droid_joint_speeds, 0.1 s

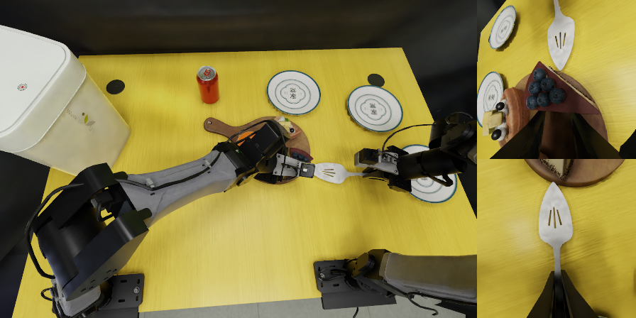R joints -32 93 57 -59 -21 -109, 243 -385 52, 12 36 -93, 97 -26 3, 11. L joints -55 125 85 -9 13 51, 292 -162 38, 19 -65 -74, -88 21 -42, 40. Camera 94 -5 612, 35 -5 -93, -6 -100 3

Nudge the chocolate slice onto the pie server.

[0.00, 0.00, 0.00, 0.00, 0.00, 0.00, 1.00, -0.02, 0.06, 0.07, 0.02, 0.01, 0.00, 0.57]
